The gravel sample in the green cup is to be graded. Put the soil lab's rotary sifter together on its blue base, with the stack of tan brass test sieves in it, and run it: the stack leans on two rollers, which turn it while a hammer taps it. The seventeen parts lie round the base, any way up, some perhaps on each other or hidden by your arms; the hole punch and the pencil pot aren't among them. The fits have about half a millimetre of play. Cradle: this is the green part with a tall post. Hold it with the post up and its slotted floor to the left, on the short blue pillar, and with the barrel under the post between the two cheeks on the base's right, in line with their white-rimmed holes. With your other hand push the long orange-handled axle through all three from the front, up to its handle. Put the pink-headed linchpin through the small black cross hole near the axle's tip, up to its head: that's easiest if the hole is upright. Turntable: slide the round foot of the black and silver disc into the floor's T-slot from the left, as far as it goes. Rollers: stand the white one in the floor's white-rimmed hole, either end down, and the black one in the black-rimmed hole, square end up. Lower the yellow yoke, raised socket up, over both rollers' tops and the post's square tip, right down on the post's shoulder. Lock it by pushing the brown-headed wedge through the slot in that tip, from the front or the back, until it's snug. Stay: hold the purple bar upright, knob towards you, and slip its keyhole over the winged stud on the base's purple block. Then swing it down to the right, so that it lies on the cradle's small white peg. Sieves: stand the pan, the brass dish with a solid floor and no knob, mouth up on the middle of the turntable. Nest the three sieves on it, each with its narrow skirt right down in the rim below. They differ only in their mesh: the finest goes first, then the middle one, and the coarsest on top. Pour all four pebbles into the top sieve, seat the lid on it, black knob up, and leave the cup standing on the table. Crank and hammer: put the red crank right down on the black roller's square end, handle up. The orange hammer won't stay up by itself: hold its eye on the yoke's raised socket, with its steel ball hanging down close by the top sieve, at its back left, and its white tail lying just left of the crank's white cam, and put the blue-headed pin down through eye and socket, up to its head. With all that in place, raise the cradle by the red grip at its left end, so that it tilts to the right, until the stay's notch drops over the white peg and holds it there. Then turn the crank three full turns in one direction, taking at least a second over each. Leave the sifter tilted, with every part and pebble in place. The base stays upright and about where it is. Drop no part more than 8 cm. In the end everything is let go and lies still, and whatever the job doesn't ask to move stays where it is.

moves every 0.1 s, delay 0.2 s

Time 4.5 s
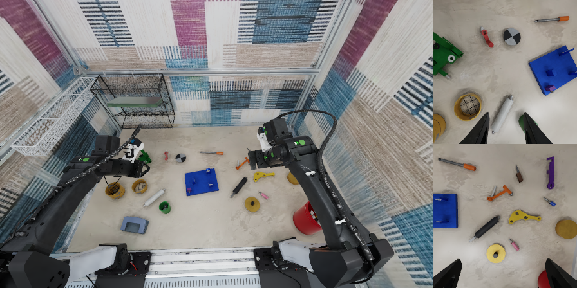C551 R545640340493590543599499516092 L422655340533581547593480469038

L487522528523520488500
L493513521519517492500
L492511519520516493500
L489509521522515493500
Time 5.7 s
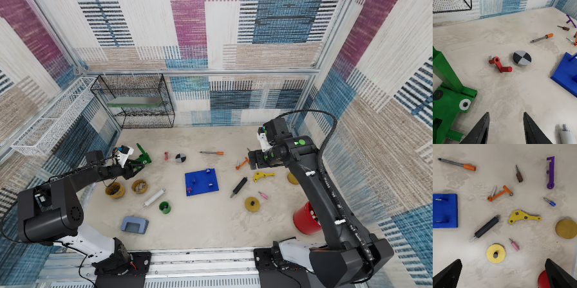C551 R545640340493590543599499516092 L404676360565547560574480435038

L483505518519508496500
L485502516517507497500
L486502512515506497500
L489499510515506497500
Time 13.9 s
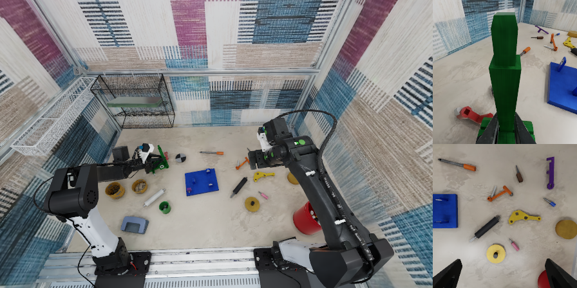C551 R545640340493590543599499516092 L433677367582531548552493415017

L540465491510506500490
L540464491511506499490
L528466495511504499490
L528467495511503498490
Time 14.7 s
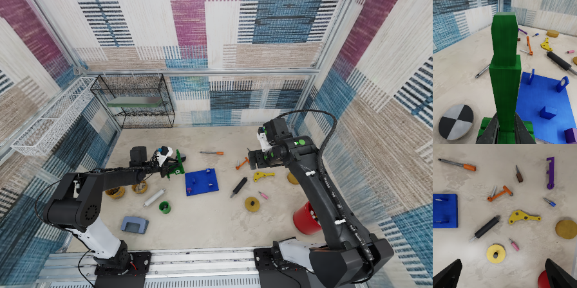C551 R545640340493590543599499516092 L457673357586535537542492410017

L532463495512504496490
L537462493512504496490
L532463495512504496490
L533460495513504495490
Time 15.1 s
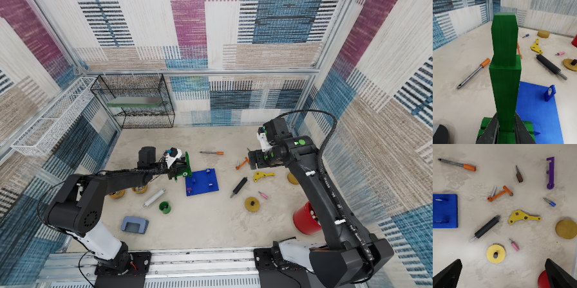C551 R545640340493590543599499516092 L467672353588536532537492407017

L532458497513504494490
L533456499514503494490
L533454500515504493490
L528458504515503492490
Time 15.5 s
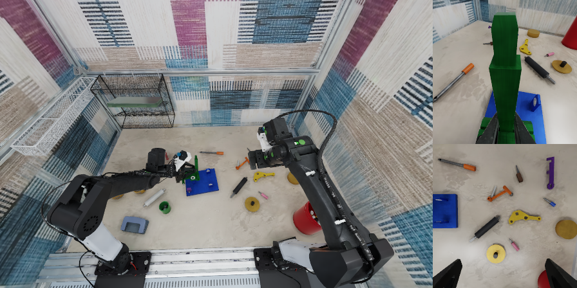C551 R545640340493590543599499516092 L477672347589537526531491405017

L521461509515501492490
L517465512515500491490
L515468512514500492490
L515471511513500492490
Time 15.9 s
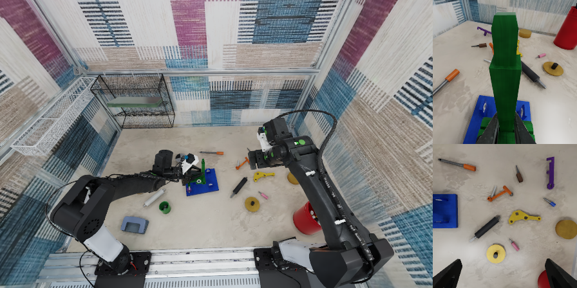C551 R545640340493590543599499516092 L483671344590537523528492404017

L514475510512501492490
L514476510512501492490
L513477510512501493490
L513476509512501493490
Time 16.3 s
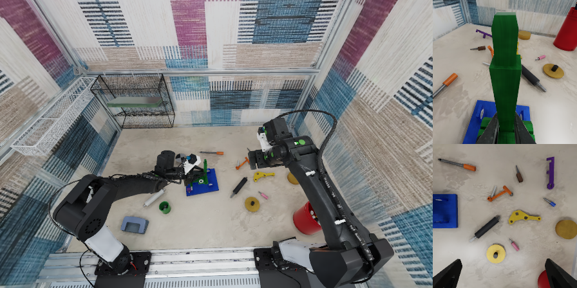C551 R545640340493590543599499516092 L485671344590536523527493404017

L511474510512500493490
L509472511512500492490
L508472511512500492490
L508473511511500493490
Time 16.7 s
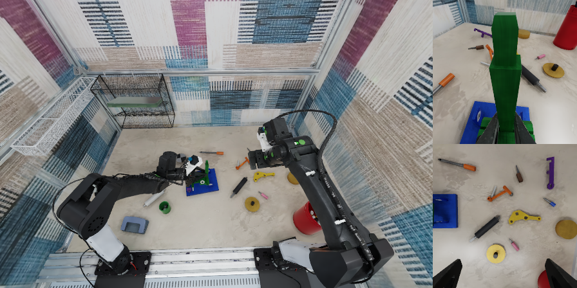C551 R545640340493590543599499516092 L487673343590536523527493404016

L508473510511500493490
L508473510511500493490
L507474510511500493490
L506476509510500494490
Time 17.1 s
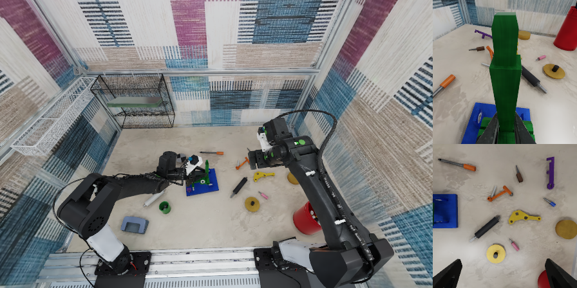C551 R545640340493590543599499516092 L487672344591535523527494404016

L504479509509500495490
L503484507507500496490
L502488504505500497490
L501494502503500498490
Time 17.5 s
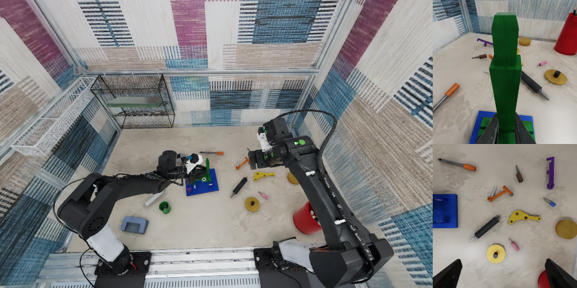C551 R545640340493590543599499516092 L489667346592530525527499404016

L500498500
hold
hold
L499502499
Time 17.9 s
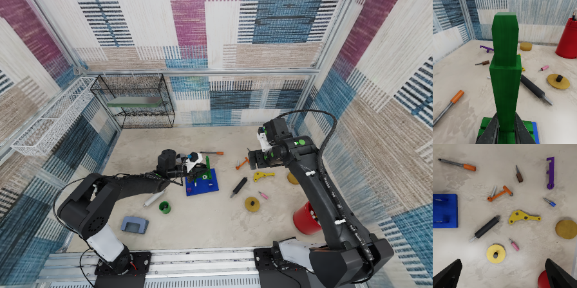C551 R545640340493590543599499516092 L489666346593527526527502404016

L499502499
L499502499
L499502499
L499502499
L500502499
L500502499
R494505510502492502460 L500502499
R487511520504485503460 L499502499
R482517528505478504465
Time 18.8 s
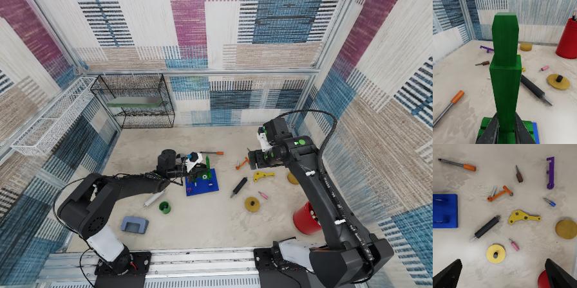C551 R545640340493590543599499517073 L489665346593527526527502404016

R480521533506475504485 L500501499
R479524535506473505492 L500501498
R478525535506472505500 L500501498
R477524535507472505500
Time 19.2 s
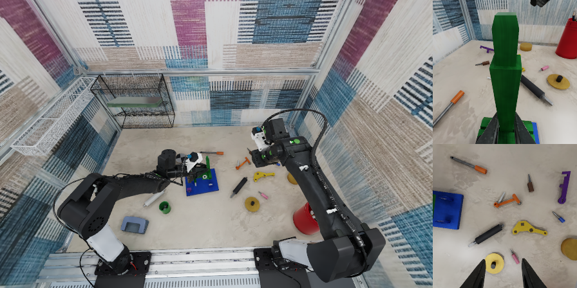C551 R541646346483589543594502533039 L489665346593527526527502404016

R477524535507472505500
R477524534507472506500
R478525533506472506500
R478524533506472506500
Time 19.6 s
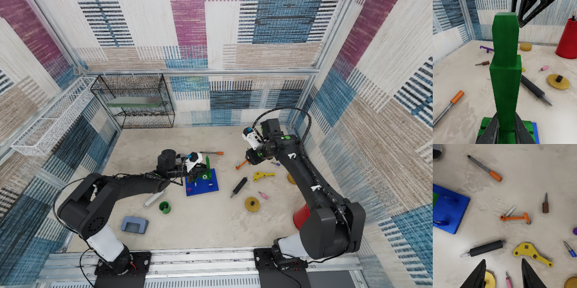C551 R535656357468586539581504558039 L489665346593527526527502404016

R478520533507472506500
R478516534508472507500
R478515533508472508500
R479518532507472508500
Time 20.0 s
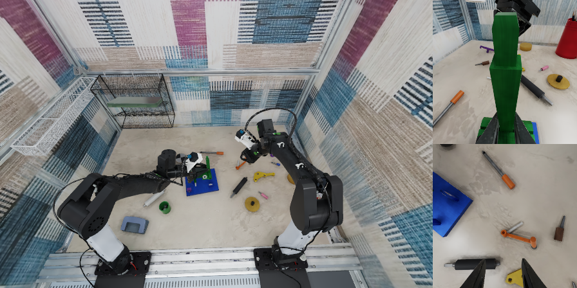C551 R530667366456584530564506576039 L489666346593527526527502404016

R479520529506472508500
R480522528505472508500
R480523525504473507500
R481523524503475507500
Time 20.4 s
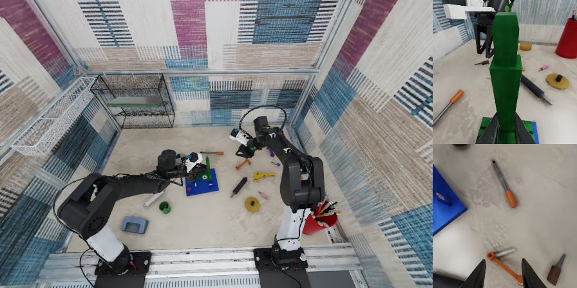C551 R526673376446581524546504589039 L489666346593527526527501404016

R483522519501478507500
R485518512500482506500
R485516504498486505500
R485515498497490505500
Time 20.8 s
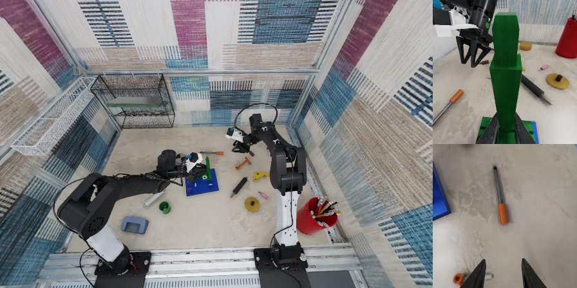C551 R521680387438577516525499597039 L489666346593527526527501404016

R485515496496492504500
R486515496496493504500
R486514496496494504500
R485513495496494504500
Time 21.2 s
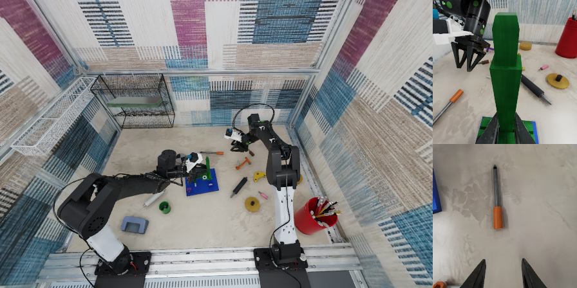C551 R519684390436576513517498598039 L489666346593528526527501404016

R486512495496495504500
R486511496496495504500
R486512496495495503500
R488510496495496503500
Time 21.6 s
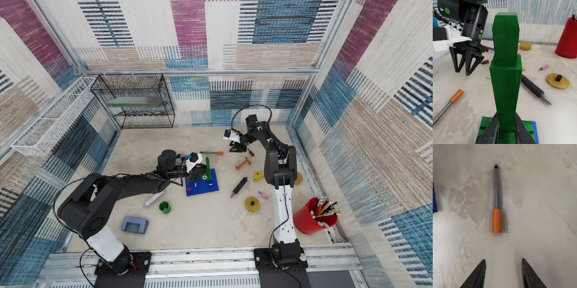C551 R517687391435576511514497599039 L489666346593528526527501404016

R490509493495497503500
R492508491495497503500
R493507491495498503500
R493507491495498503500
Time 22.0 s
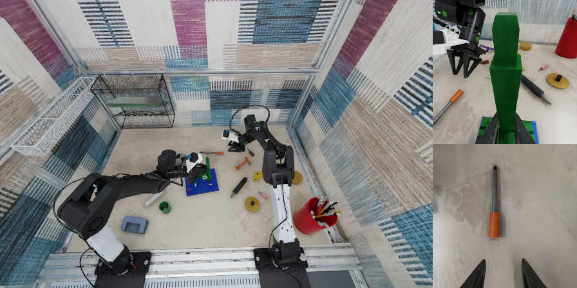C551 R516688392435575510512497599039 L489666346593528526527501404016

R493507491495498503500
R493507491495498503500
R495507493495498502500
R498506495496499501500
R500502498
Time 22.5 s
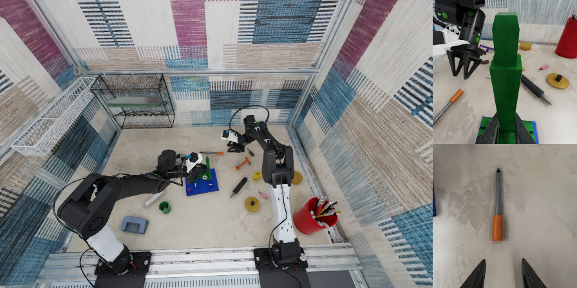C551 R514688390433574508511499599039 L489666346593528526527501404016

R500496502
R500493504
R500494504
R501496503
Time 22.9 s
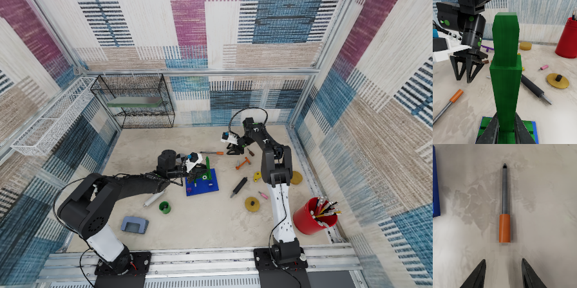C551 R514691389433574504510503599039 L489666346593528526527501404016

R501498501
R501498501
R501498501
R501498501
R501498501
R493504501
R488509501501500501500
R484513502
R483516501501501502500
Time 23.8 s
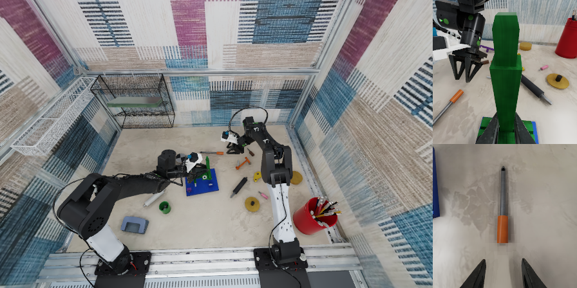C551 R513690389433574505510502600039 L489666346593527526527501404016

R488516499
R491517499
R493512501
R492510502
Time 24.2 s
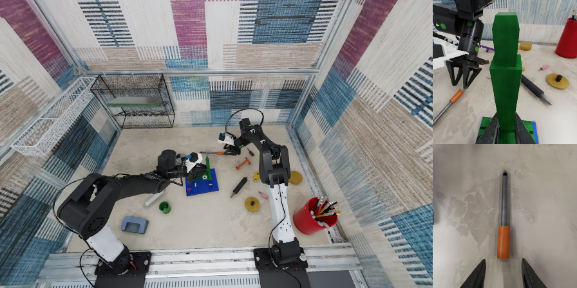C551 R509693389432573505509501600039 L489666346593527526527501404016

R491513499
R491516497497501500500
R492518496496501500500
R494518497496501499500
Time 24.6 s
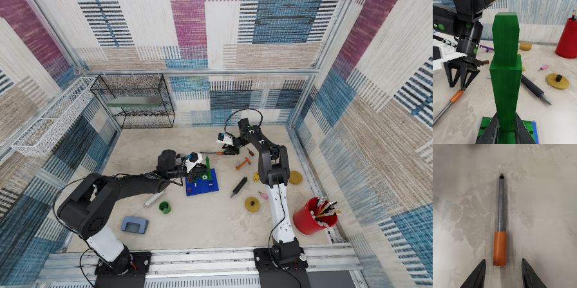C551 R507693390431572507509499600039 L489666346593527526527501404016

R497518497496501499500
R498515498497501499500
R499512499497501500500
R499511499
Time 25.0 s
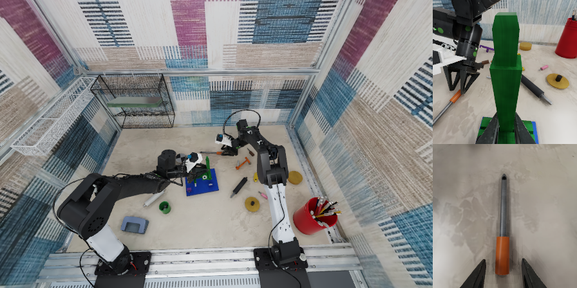C551 R506695390431572506509500600039 L489666346593527526527501404016

R499511499
R499509499
R499505500
R499502500
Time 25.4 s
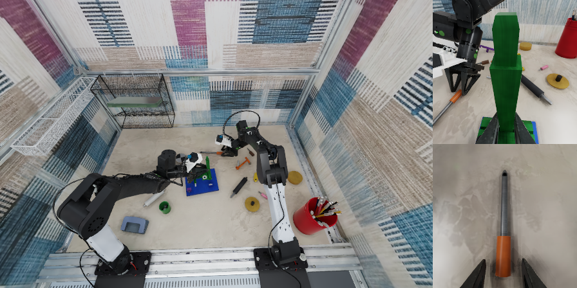C551 R506697389432573505509502600039 L489666346593527526527501404016

hold
R499500499500500500461
R499501499500500500461
R500501499500500500484
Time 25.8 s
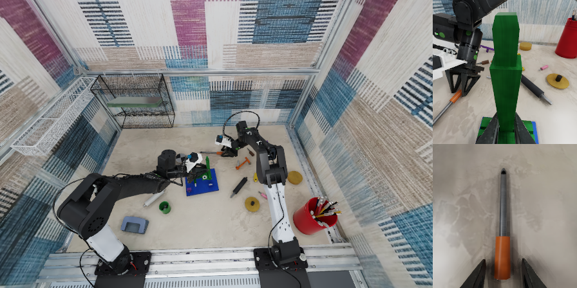C551 R506697390431573505510502599016 L489666346593527526527501404016

R500501499500500500485
R501501499500500499485
R501501499500500499485
hold
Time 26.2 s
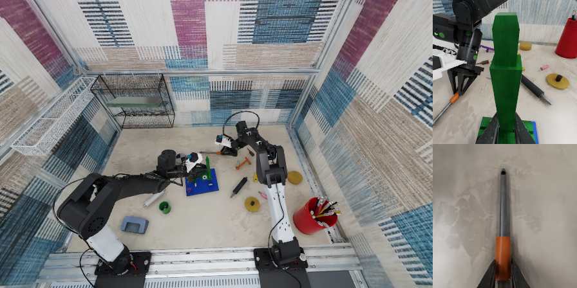C551 R505697390431572505510502600016 L489666346593527526527501404016

hold
hold
R501501498
R501501499
R502501499
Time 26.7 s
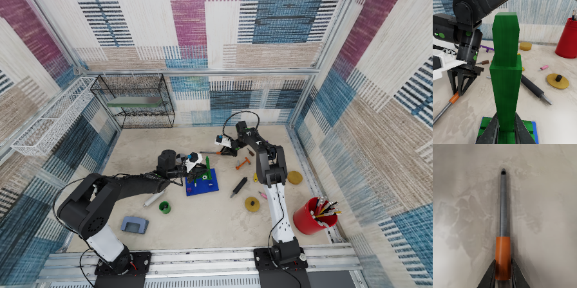C551 R505697390431572506510502600016 L489666346593527526527501404016

hold
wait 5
R501483503501502499490
R501465506503503500490
R510459496503507501490
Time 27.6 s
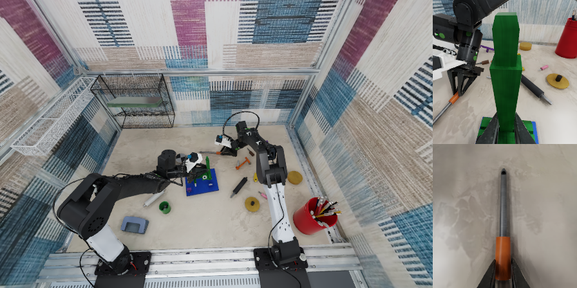C551 R505697390431572506510501600016 L489666346593527526527501404016

R520455487503510502490
R523453481504512504490
R523452486507514506490
R524455491509516506490
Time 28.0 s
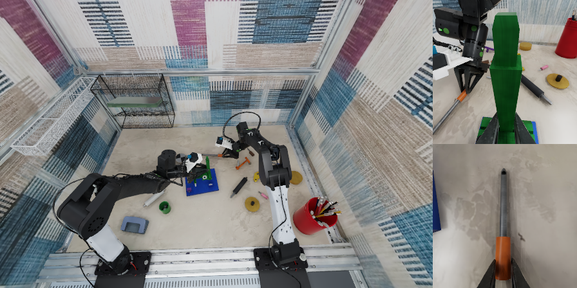C551 R509693380436577505516507598016 L489666346593527526527501404016

R524460489509516506490
R514466500509511507490
R512467499510512507490
R513468495510514507490
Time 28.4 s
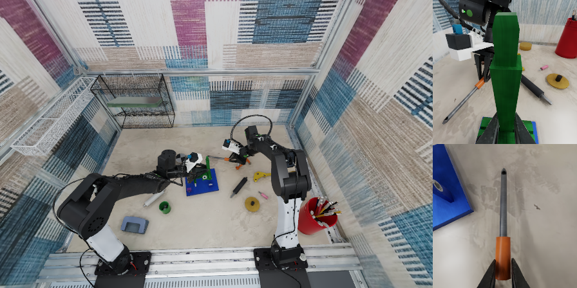C551 R517688371438578513529506595016 L489666346593527526527501404016

R518468482508516506490
R517464482509518506490
R515463485510519506490
R512468485510518506490
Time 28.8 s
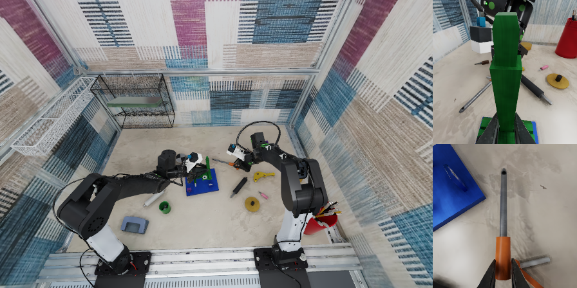C551 R524684360442578523544506590016 L489666346593527526527501404016

R510473483509520506490
R508475481508521505490
R505476485508519505490
R501477486509520505490
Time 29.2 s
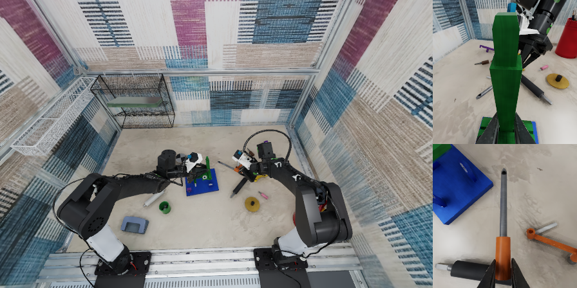C551 R528682349448578533558504581016 L489666346593527526527501404016

R497479483509521505490
R497482487508519505490
R495482486509520506490
R493483486509522506490
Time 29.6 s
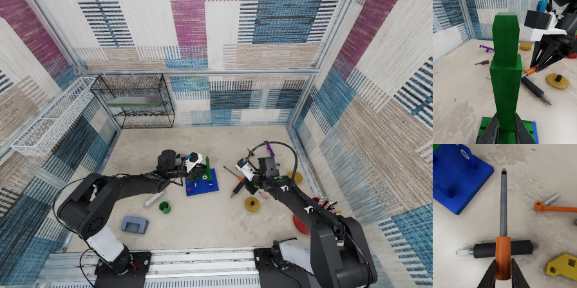C551 R530681335458579544574501568016 L489666346593527526527501404016

R492484488509520506490
R489483488509521507490
R487485487509522507490
R485488483508521508490
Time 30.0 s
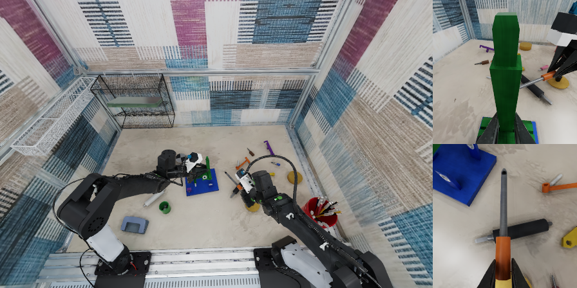C551 R528681326465578552582498557016 L489666346593527526527501404016

R482490482507520508490
R481491484506521509490
R478492482506520509490
R485491492505518509490
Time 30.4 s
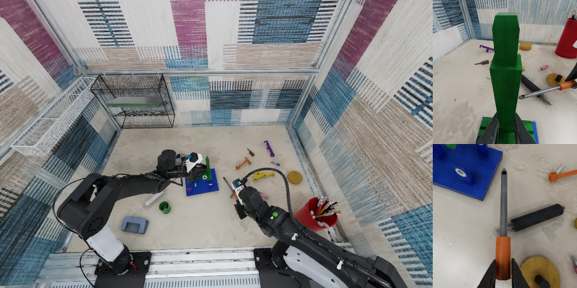C551 R521683314472575559588496547016 L489666346593527526527501404016

R484493492505517509490
R479494490504517509490
R470496482504514508490
R465492484504515510490
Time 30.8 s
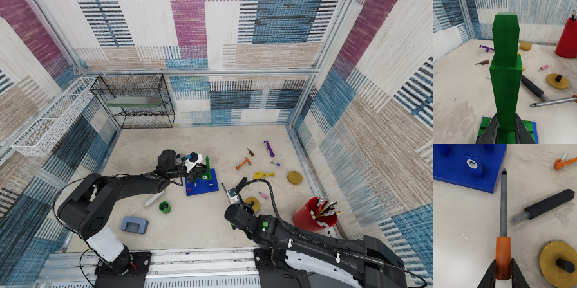C551 R517686306478574563592494539016 L489666346593527526527501404016

R466488490505516512490
R468486494505515513490
R472487496504514512490
R477489498503511511490
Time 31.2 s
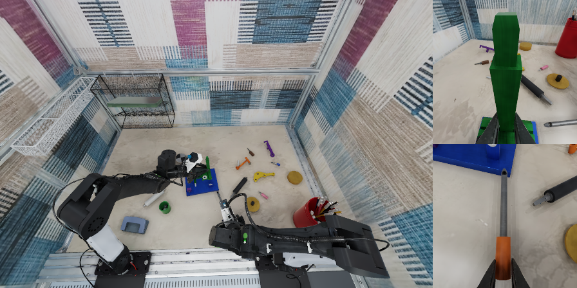C551 R510689299484575565594491534016 L489666346593527526527501404016

R479490503503510510490
R480490508503508509490
R480490510503507507490
R478490510502506507490
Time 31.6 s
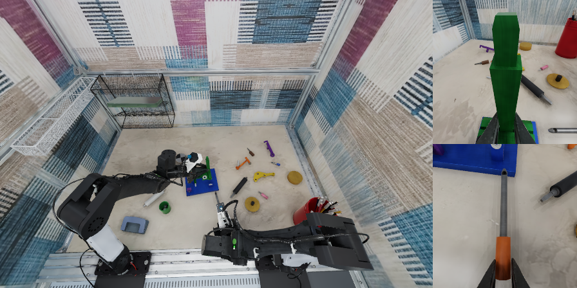C551 R506690297488573567597493525016 L489666346593527526527501404016

R478490510502506508490
R478491510502505508490
R479491511502506508490
R480490511503505508490
